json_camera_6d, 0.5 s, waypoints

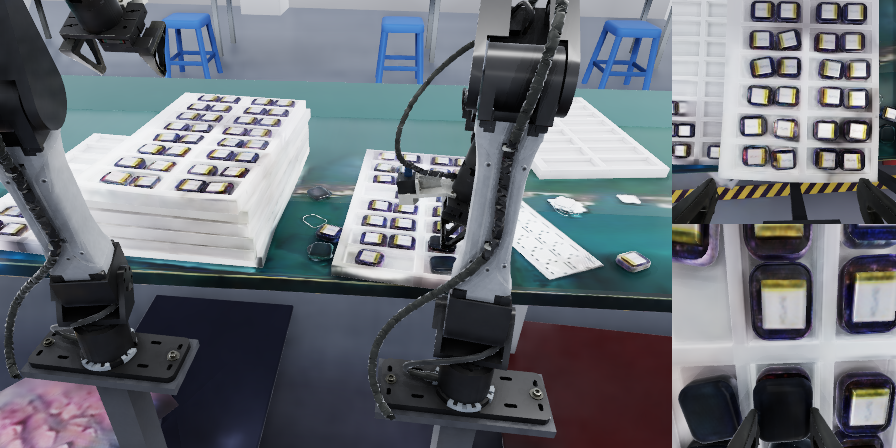R 187 22 855, -25 77 58, 20 -55 81, 35. L -304 -231 748, 7 48 88, 99 8 -13, 93. Camera 523, 0 -83 -56
{"right": {"position": [0.187, 0.022, 0.855], "rotation": [-0.948, -0.318, 0.018, 0.199, -0.546, 0.814], "gripper": 0.035}, "left": {"position": [-0.304, -0.231, 0.748], "rotation": [0.129, -0.876, 0.465, 0.989, 0.079, -0.127], "gripper": 0.093}}

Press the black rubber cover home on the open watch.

{"right": {"position": [0.187, 0.027, 0.861], "rotation": [-0.948, -0.317, 0.021, 0.199, -0.541, 0.817], "gripper": 0.024}, "left": {"position": [-0.304, -0.231, 0.748], "rotation": [0.129, -0.876, 0.465, 0.989, 0.078, -0.127], "gripper": 0.093}}
